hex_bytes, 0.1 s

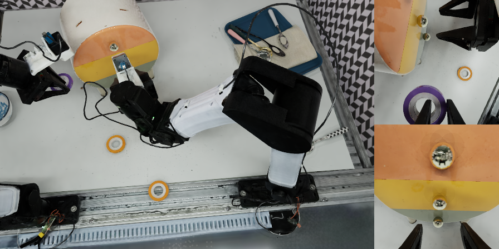R -164 577 403, -41 30 86, 90 -3 44, 52. L -294 512 335, 44 86 28, 55 -1 -83, 19. Camera 713, -1 91 42, 100 1 0

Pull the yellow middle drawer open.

8027F082480A80680B6E18057FE7FE8007F87FDD58
